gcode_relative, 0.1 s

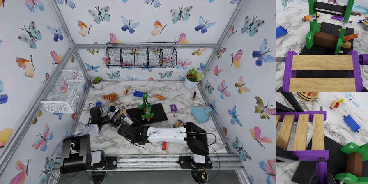R 234 118 143, 82 21 -53, 47 -78 41, 13. L 280 188 120, 44 -84 -32, -87 -48 9, 83. Camera -117 68 881, 63 0 -78, -1 -100 0

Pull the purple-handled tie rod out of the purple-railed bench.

T1 G91 G1 X-2.1 Y-0.1 Z-0.7 A0.0 B0.0 C0.0 S0.0
T2 G91 G1 X0.0 Y0.0 Z0.0 A0.0 B0.0 C0.0 S42.2
